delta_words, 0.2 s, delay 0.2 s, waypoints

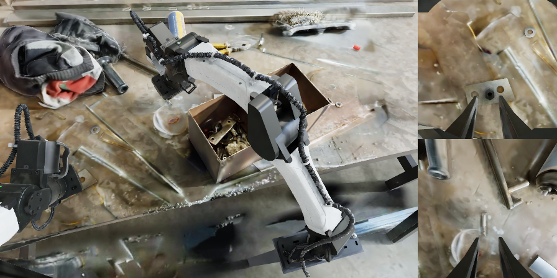R -91 642 488, -23 92 30, 78 -1 63, 31. L -332 649 208, -22 88 43, 90 1 44, 36. Camera 700, 3 89 46, 100 -4 0

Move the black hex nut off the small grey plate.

R left 12 down 10 away 6 tipaway 1 ccw 1 tipleft 1 L up 2 away 1 tipaway 1 close 1
